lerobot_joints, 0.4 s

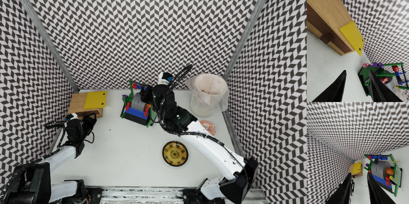R joints 44 83 88 -16 18 46, 366 -28 411, 89 41 -21, 18 -73 -66, 35. L joints 2 73 25 29 4 -59, 381 307 143, 94 -4 -35, 28 -50 82, 52. Camera -103 -68 887, 63 2 -78, 1 -100 -1
{"right_j1.pos": 43.8, "right_j2.pos": 82.8, "right_j3.pos": 87.6, "right_j4.pos": -15.9, "right_j5.pos": 18.4, "right_j6.pos": 45.8, "right_grip.pos": 36, "left_j1.pos": 2.1, "left_j2.pos": 73.5, "left_j3.pos": 25.2, "left_j4.pos": 28.6, "left_j5.pos": 4.5, "left_j6.pos": -59.1, "left_grip.pos": 54}

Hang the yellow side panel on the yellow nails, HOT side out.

{"right_j1.pos": 44.0, "right_j2.pos": 83.4, "right_j3.pos": 87.7, "right_j4.pos": -13.2, "right_j5.pos": 17.2, "right_j6.pos": 46.2, "right_grip.pos": 38, "left_j1.pos": -8.7, "left_j2.pos": 88.2, "left_j3.pos": 18.7, "left_j4.pos": 63.9, "left_j5.pos": -18.7, "left_j6.pos": -77.8, "left_grip.pos": 54}
